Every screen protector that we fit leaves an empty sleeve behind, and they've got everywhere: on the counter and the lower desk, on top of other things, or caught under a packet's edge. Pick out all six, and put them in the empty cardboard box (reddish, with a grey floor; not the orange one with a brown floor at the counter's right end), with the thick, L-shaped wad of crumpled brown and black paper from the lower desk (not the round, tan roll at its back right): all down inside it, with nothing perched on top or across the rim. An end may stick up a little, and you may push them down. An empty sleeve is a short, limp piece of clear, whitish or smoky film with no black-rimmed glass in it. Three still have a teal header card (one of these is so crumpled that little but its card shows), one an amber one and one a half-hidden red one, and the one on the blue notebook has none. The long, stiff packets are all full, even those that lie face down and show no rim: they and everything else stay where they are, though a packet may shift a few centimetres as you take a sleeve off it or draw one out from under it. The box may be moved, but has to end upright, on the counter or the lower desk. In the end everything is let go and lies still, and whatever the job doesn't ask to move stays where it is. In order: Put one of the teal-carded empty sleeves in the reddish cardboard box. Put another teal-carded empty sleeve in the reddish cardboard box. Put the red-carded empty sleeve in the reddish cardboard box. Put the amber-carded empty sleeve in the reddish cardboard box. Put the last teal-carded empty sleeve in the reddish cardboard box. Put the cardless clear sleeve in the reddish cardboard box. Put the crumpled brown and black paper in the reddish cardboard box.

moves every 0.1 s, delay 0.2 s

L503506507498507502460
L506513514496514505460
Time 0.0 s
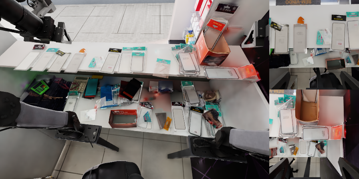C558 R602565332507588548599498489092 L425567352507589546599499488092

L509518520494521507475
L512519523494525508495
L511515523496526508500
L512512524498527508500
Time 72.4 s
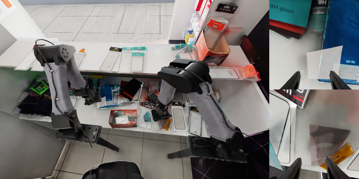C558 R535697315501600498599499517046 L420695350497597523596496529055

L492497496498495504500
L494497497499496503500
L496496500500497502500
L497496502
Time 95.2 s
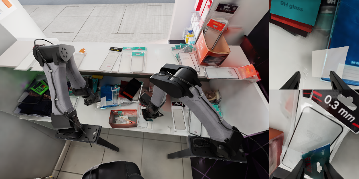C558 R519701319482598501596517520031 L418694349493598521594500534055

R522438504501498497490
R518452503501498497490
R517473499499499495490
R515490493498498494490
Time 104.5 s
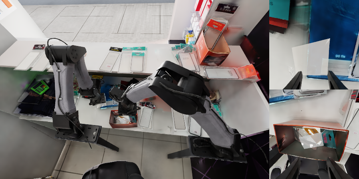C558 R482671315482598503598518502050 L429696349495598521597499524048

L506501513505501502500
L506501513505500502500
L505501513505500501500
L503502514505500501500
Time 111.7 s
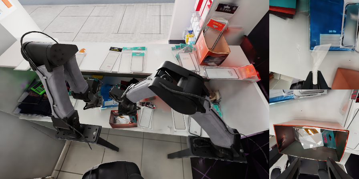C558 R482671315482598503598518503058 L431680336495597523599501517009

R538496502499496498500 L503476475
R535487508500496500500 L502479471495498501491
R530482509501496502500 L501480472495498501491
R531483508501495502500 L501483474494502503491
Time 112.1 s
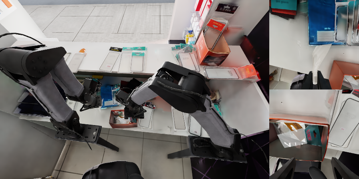C558 R496676312491600499599509505066 L433669331497596528599499514009

R534486505501494502500 L501488476491505504491
R538489504500494501500 L502489477491508505491
R540489504500494501500 L503492482491511505491
R539489505500494501500 L505493487492514506491
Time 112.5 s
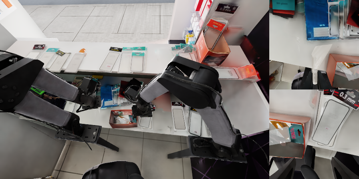C558 R509676312494600497599507509066 L436663326498597526600499509009

R539489504501493501500 L507494492493516506491
R525489505501494502500 L506494499496512504491
R526490504501494502500 L507493504498512503491
R530491504502494502500 L508493504498514503491
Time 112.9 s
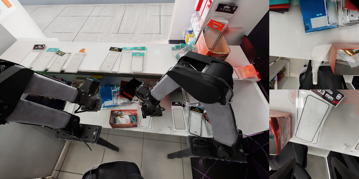C558 R522676312497600495599504513066 L438662321498598519600503495009

R541491502501495501500 L511493505498517503491
R530491503502496501500 L509493506499513502491
R529492504502496501500 L510493506499514502491
R531492504503495500500 L511493504498515502491
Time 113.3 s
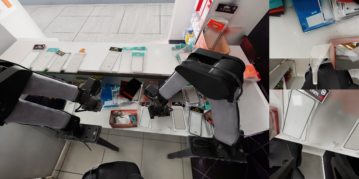C558 R533676312499600493599502516066 L439661321498598517598506482009

R541493501503494499500 L514492505498518502491
R532493503503496500500 L511492506498513501491
R532493503503495500500 L511492505498513501491
R533493502504495499500 L512492503497515501491
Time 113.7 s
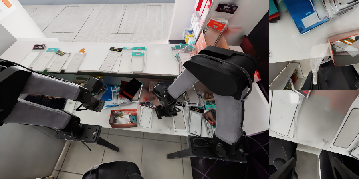C558 R544676311501600492598501519066 L442660321498599516595507469009

R542494500503495498500 L515491503497518501491
R532494501503496499500 L513492503498514500491
R532494500504495499500 L513492503498514500491
R534494499504494499500 L514492502497515501491
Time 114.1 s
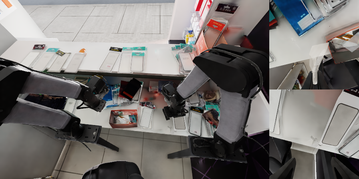C558 R555676310503600492598498521066 L444658321498599514589508456009

R543494497504494498500 L517491503497517501491
R532495500503496498500 L514492504498513500491
R532495500504494497500 L513494501497514500491
R534494499504493497500 L513495499496515501491
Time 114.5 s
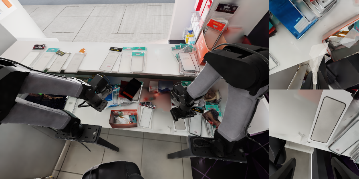C558 R566676308506600492597496523066 L447656321499599514582509444009

R544494495503494496500 L517493500495518501491
R534494497503495497500 L515494502496514500491
R533494500503493497500 L514496500496514501491
R536494501504492496500 L514498497495515501491
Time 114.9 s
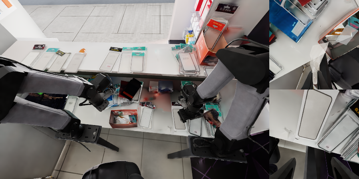C558 R577676307509599493597493525066 L450655321500599513574509433009

R544494499503492495500 L517498497494518501491
R534494499503494496500 L514497500495513501491
R533494501502492495500 L515498500496514501491
R536494502502491495500 L516498498495516501491
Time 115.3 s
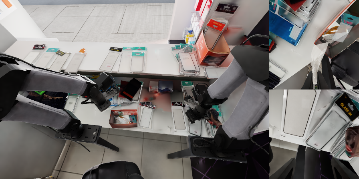C558 R588676307512599494595490528066 L453654321500599510563508423009

R543494501502492494500 L517498497495518501491
R547494500501492494500 L520498497495520501491
R547494500500491493500 L522498497495522501491
R537494501500491494500 L519498497494519501491
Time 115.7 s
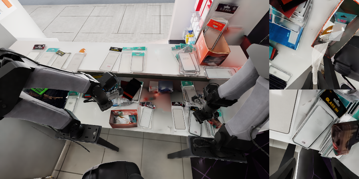C558 R600676307516599495594486532066 L457654320500600508550507414009

R537496502500492494500 L519497496494520501491
R538498501500492494500 L520497495494523502491
R537505498499494495500 L523499492494526503491
R533510496498494495500 L524501492494528503491
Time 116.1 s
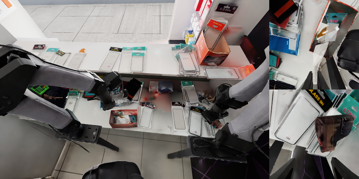C558 R611675307522598496591482537066 L463653320501600506532506405009

R520508497499495497500 L521516491494526503491
R512503499500496498500 L519529492494524502491
R507498502501497498500 L514527494495517501491
R505498501 L515531500498511498491
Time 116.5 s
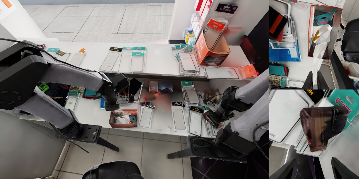C558 R618678305524597494589480541066 L467657317496600501507501400009

R503499499 L514535503500506496491
R502499498 L511538501499504497491
R502499498 L507542498499502497491
R501499497 L509544498500502496491
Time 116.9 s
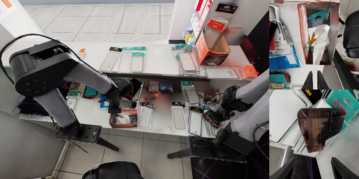C558 R619678306525597495588479542066 L469666316495600499499499400009

R500499497 L509535498500502496491
R499499498 L509534494500501496491
R499499498 L510534491500501496491
R499499498 L507540486499500497491
